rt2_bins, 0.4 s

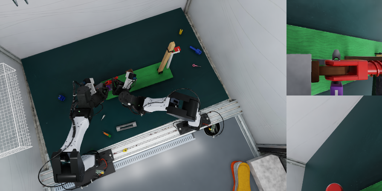R 373 51 143, 94 26 -21, -2 -57 -82, 16. L 342 107 119, 48 -64 -60, -2 -69 72, 10. Camera 9 12 1093, 23 -8 -97, -34 -94 0

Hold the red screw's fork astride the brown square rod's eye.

0 128 128 128 128 128 128 255 129 122 127 125 126 124 255
